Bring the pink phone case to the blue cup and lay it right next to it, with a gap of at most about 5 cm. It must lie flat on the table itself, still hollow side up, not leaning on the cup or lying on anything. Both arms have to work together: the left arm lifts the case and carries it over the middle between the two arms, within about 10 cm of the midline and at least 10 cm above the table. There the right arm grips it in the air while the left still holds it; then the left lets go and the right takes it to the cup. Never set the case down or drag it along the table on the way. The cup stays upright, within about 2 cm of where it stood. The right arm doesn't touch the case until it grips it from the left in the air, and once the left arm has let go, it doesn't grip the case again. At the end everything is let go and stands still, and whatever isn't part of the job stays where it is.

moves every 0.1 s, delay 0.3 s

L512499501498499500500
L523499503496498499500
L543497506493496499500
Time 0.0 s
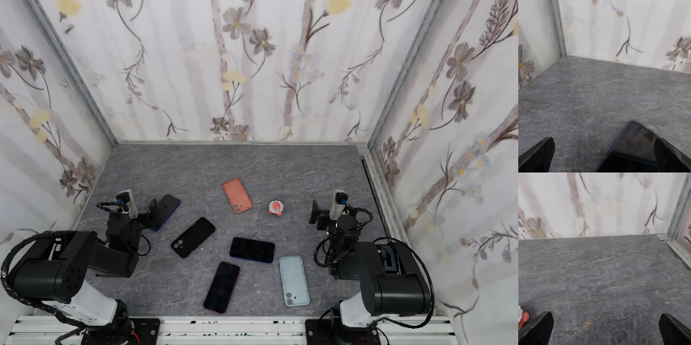C550 R556686374501523597600504498096 L396691375483525595598493519096

L551491510493493498500
L559491512491489498500
L559497509487486498500
L558505506484484499500
L556513504482483501500
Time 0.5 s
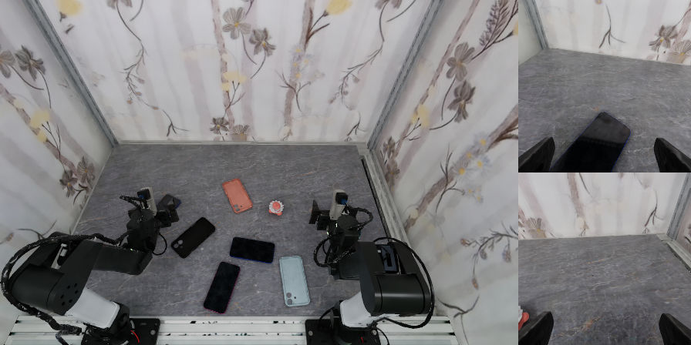C550 R556686374501523597600504498096 L417690378488533594599493515096

L554522501480482503500
L553522499480483503500
L553521498481484503500
L553521497481485504500
L548522495482486505500
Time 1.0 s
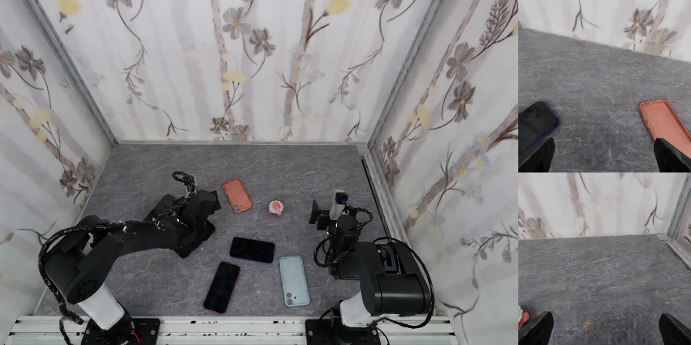C550 R556686374501523597600504498096 L451690384482549585596492525096

L542523493483487506500
L526520490485488507500
L516516490488490507500
L500511489491493507500
L492508489493495507500
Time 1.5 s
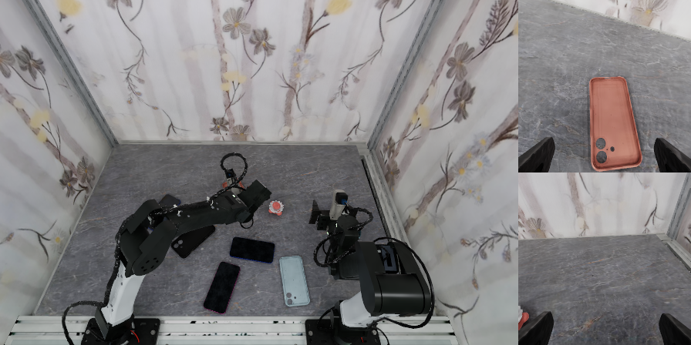C550 R556686374501523597600504498096 L479696387476564573593493537096

L489505490495497506500
L492503494496498505500
L494502496497499504500
L495502497498499504500
L496502497498499503500
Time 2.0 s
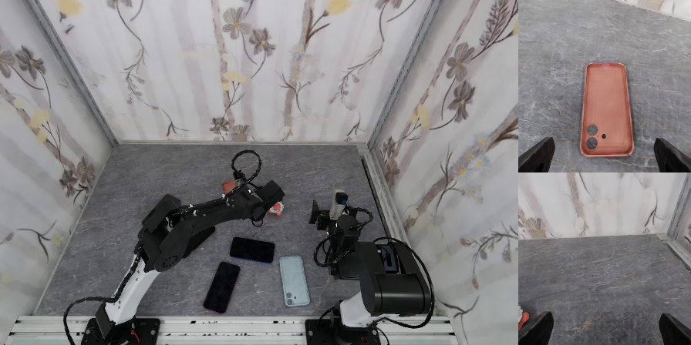C550 R556686374501523597600504498096 L481698385470567567591499542096

L497502498499499503500
L498501499
hold
hold
hold
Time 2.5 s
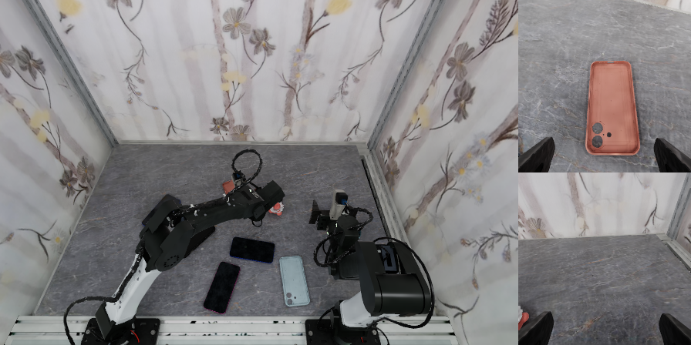C550 R556686374501523597600504498096 L479699384467568565590502543096

L500498501
L500498501
L500498501
hold
L505507508501501499500
L509515515502501498500
L509524517
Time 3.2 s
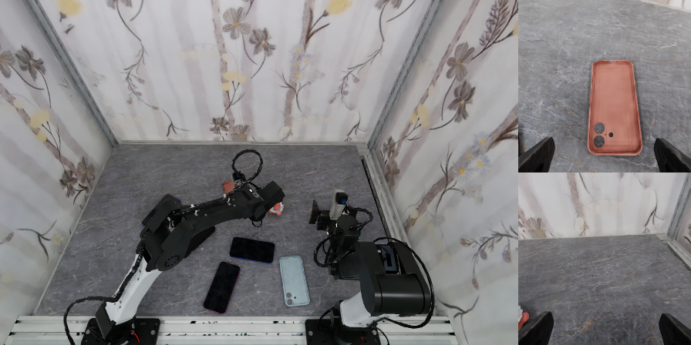C550 R556686374501523597600504498096 L479699384467568565590503543096

L506530516
L502526512
L499521511
L497514508500500499500
L494513505499499500500
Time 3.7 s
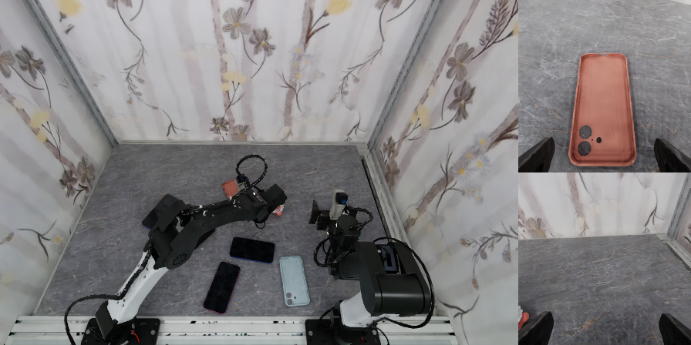C550 R556686374501523597600504498096 L482708387468568566591502542096

L492513502
L491511501498500502500
L492508501
L492507501
L492506501
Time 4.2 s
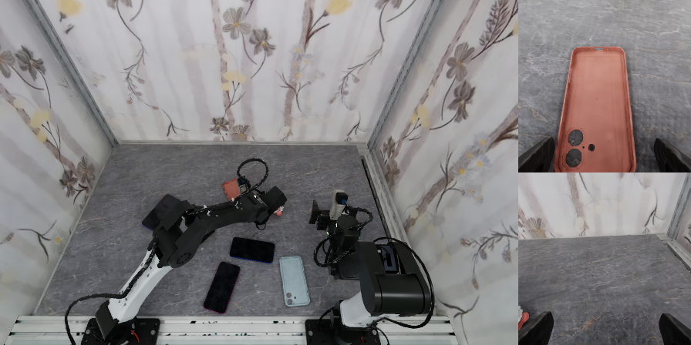C550 R556686374501523597600504498096 L483711389468567567590500543096

L491506501498500502500
L491506501498500502500
L492506500
L496503500
hold
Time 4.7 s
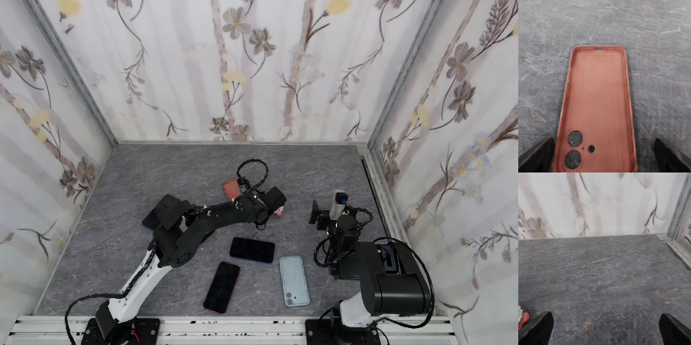C550 R556686374501523597600504498095 L482712389468567567590501543096

hold
L500501499499500500495
L500501498499500500495
L500501499499500500490
L500501498499500500490
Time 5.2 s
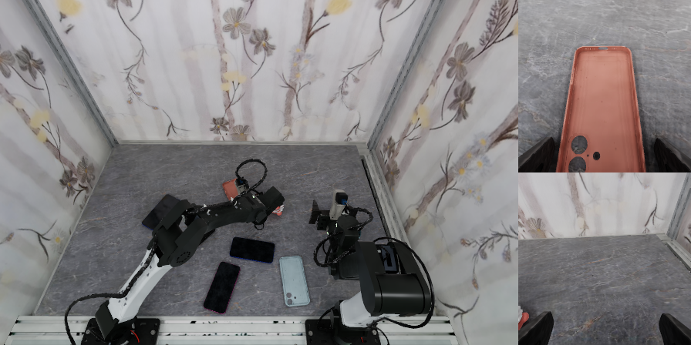C550 R556686374501523597600504498095 L481712389467567567590502543094

L500501499499500500490
L500501499499500500490
L500501499499500500490
L500501499499500500490
L500501499499500500490
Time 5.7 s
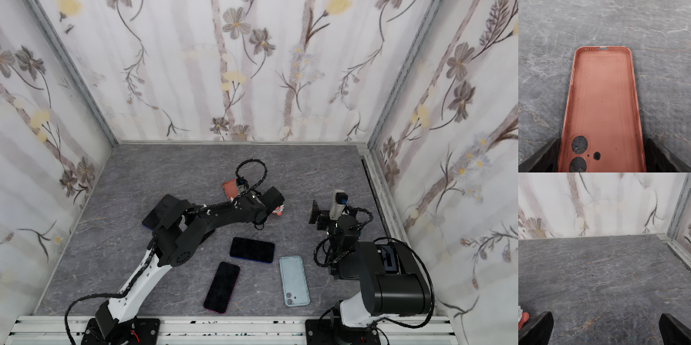C550 R556686374501523597600504498096 L481712389467567567590502543077

L500501499499500500495
L500500499499500500495
R499494500500499500500 L501495499499500500495
R497487500499498499500 L501490500499500499505
R488478501498488497500 L501481500499504499500
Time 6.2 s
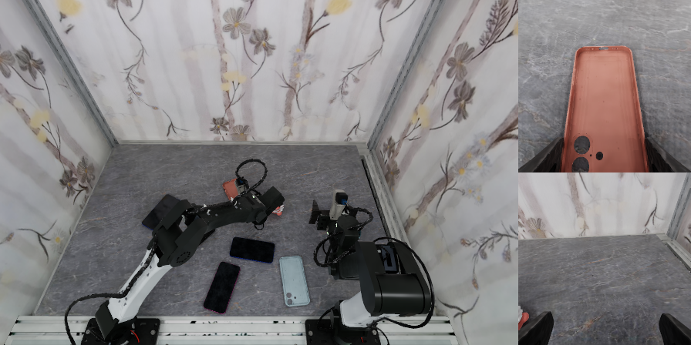C550 R556686374501523597600504498095 L481712389467567567590502543076

R480470503496479494500 L501473500500509499500
R468474504493470491500 L502463500500524499500
R459483501489465489500 L504454500501537497500
R451495497485461489500 L510446505503547494500
R449499494484460488500 L519439512506552491500
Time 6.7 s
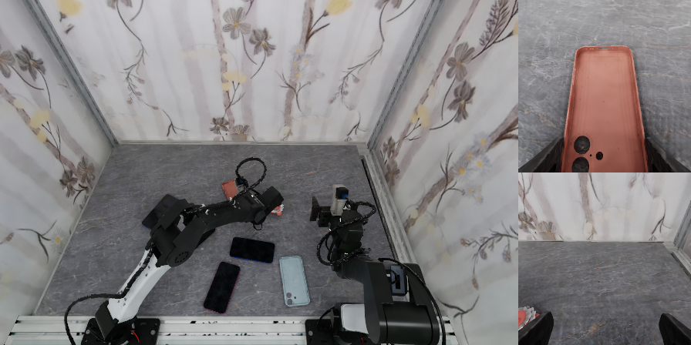C550 R553675376489522597599499511095 L478711387469569565593508536076

R448499492485459489500 L524436514509555490500
R447500490486459489500 L524437511510557490500
R445505488485459489500 L521439505510559490500
R444506485485458489500 L518440500510560490500
R446506484486458489500 L513442494510560490500
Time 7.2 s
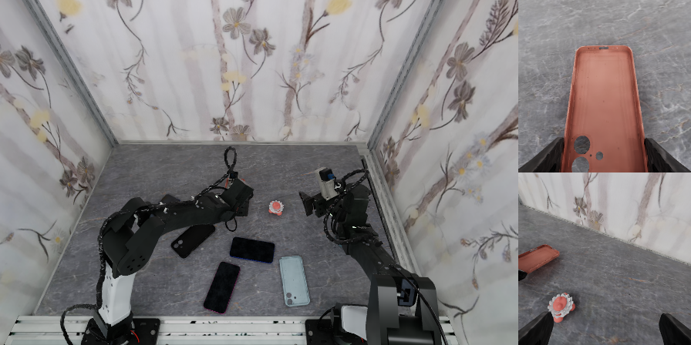C550 R537669379454538580584490553095 L473700384508576564598505481076

R448505483486459490500 L510444488510561490500
R449507480486459490500 L506449480509561491500
R451507477485459490500 L504452477509562492500
R455507475485462491500 L503451477510559491500
R460508473485464492500 L502456477509556490500
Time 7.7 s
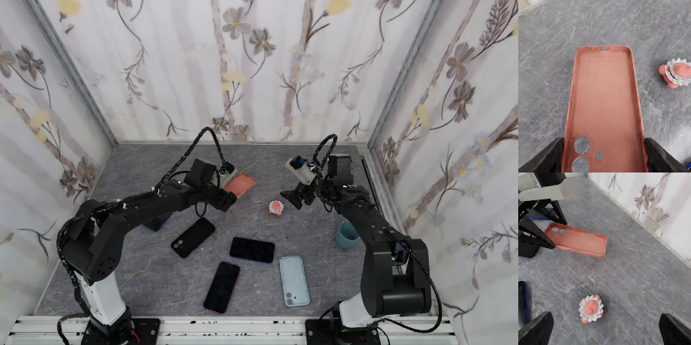C550 R517668381430556546547488587095 L469690382550576541567496426076

R469508471485470494500 L502473476506547492500
R476507471486476496500 L501485475503539493500
R487505472488484498500 L504489478502527494500
R493502474490490500500 L507487486503517493500
R497499479491494502500 L508485494504510493500
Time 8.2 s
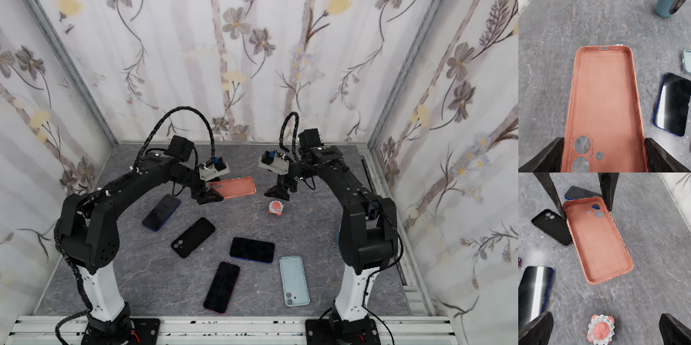C550 R502670381427568511508492599095 L465679377569572509516497401076

R497498483492496502500 L509485500505507493500
R496497486493497503500 L509485504505505493500
R496497488494498503500 L509485506505503493500
R496498489494498503500 L507488505504502495500
R497498492495498502500 L505493504503501496500
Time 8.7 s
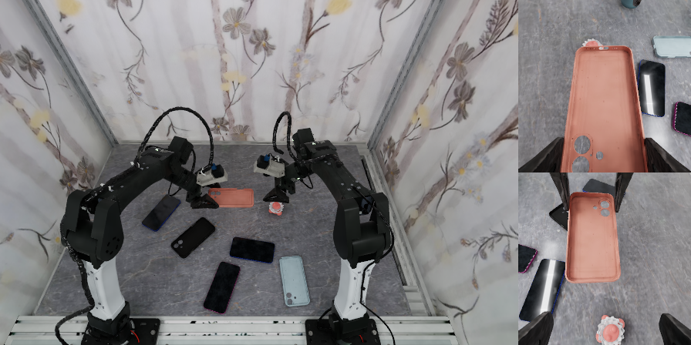C550 R501671377429570504501496600095 L464679373570571498503495400076

R498499495497499501500 L504495504503501498500
R499500497 L502497503
L501498502
hold
hold
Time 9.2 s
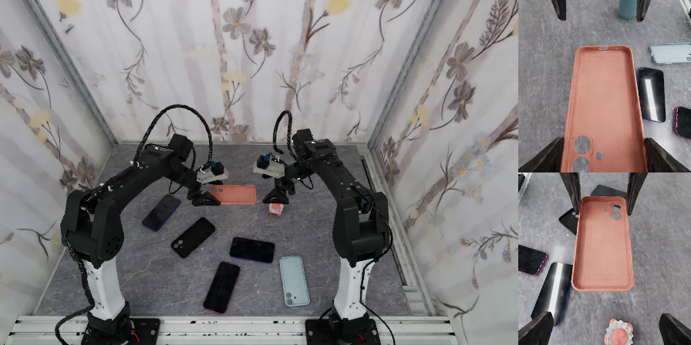C550 R500670375427568499500501600095 L466676374574568499500498400076

hold
R494505504501502500500
R487510508502503500500
R478513507502502499500
R472514507
R474513506501502499500
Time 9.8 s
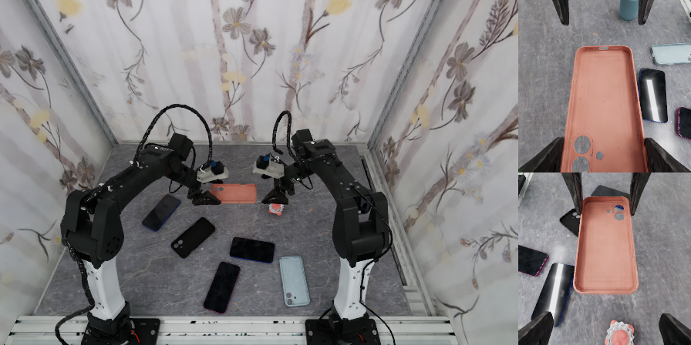C550 R499671375426568499499501600095 L466676374574567499500499400076

R478514506500503498500
R487513505499503497500
R492510505499502497500
R498509505500502497500
R501507506501502497500
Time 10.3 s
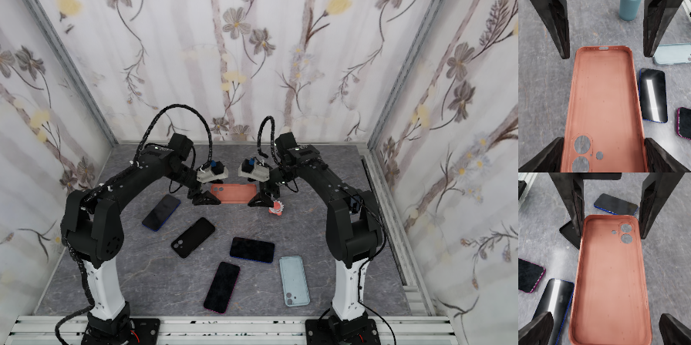C550 R487673373425566497497501600095 L466676374574567499500499400076

R502505506502502497500
R502505506502502497500
R502505506502502497500
R502505507502502497500
R502505507502502497500
R502504506501502498500
R501503505
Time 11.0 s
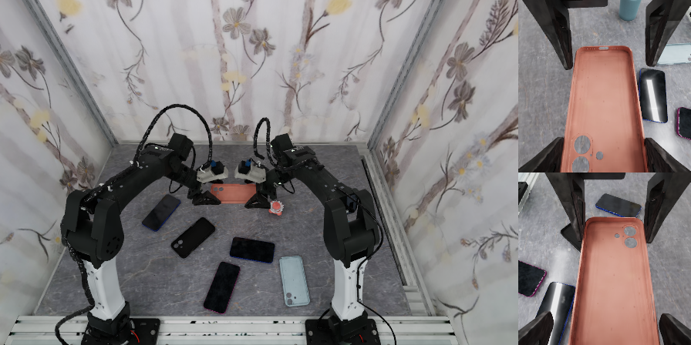C550 R486674373426567496496502600095 L466676374574567499500499400076

R501502503
R501501502
hold
hold
hold
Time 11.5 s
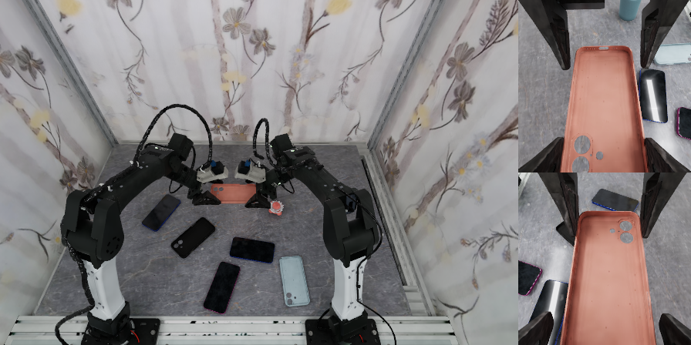C550 R487675374427568498498501600095 L466676374574567499500499400076

R500499500500500500495
R500499500500500500495
R500499500500500500490
R500499500500500500490
R500499500500500500490
R500499500500500500490
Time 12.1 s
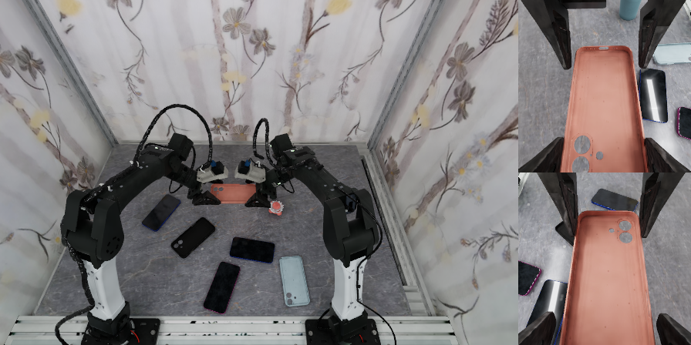C550 R487675374427568498498501600088 L466676374574568499500499400076

R500499500500500500490
R500499500500500500490
R500499500500500500495
R500499500500500500495
R500499500500500500495
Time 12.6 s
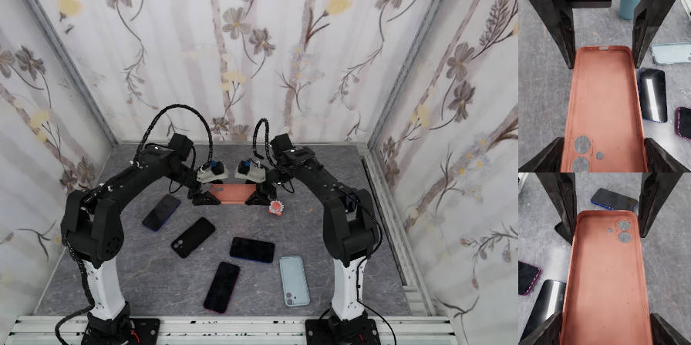C550 R487675374427568498498501600076 L466676374574568499500499400076

R500499500500500500505
L500500500500500500521
L500500500500500500521
L500500500500500500513
hold
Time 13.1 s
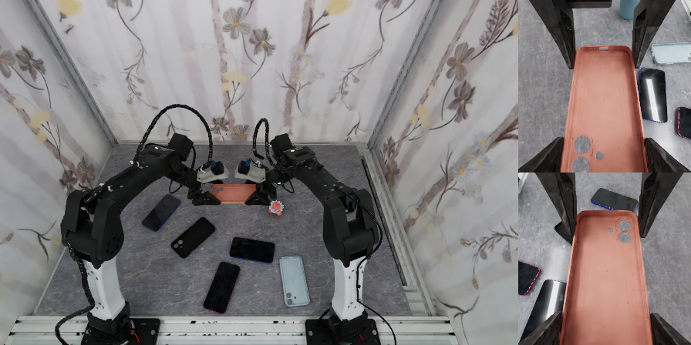C550 R487675374427568498498501600076 L466676374574568499500499400082

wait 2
R507500503501501500500 L489497500
R513500507502503500500 L477495500
R525498510503513500500 L459490500
R536497513503524500500 L446485499
R547493507504538500500 L449483496
R550483506508549501500 L458484491500503497500
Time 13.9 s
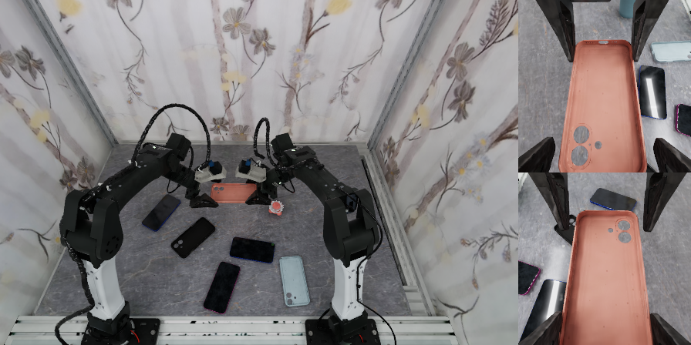C550 R489676376427568500501501600076 L461676375573569500502498400095

R551480502509555502500 L479488488499505497500
R551480502508559503500 L494492487498505496500
R553486500507560503500 L502494489498504496500
R554490497505561503500 L503496491498503496500
R556496490504562502500 L504496493498502496500
